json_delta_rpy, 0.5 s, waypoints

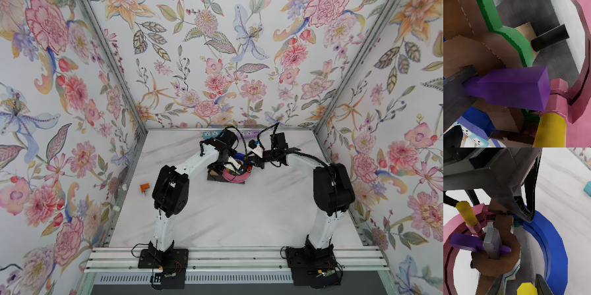R 414 -60 135, 19 86 -47, 98 -21 0, 26. L 405 45 116, 34 -15 -93, -74 56 -36, 94. Camera -128 70 892, 63 -1 -77, -1 -100 0

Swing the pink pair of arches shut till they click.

{"right": {"rotation": {"roll": 0.2, "pitch": -0.1, "yaw": -0.1}}, "left": {"position": {"x": -10.0, "y": 6.1, "z": -6.0}, "rotation": {"roll": 2.5, "pitch": 3.6, "yaw": 2.1}}}
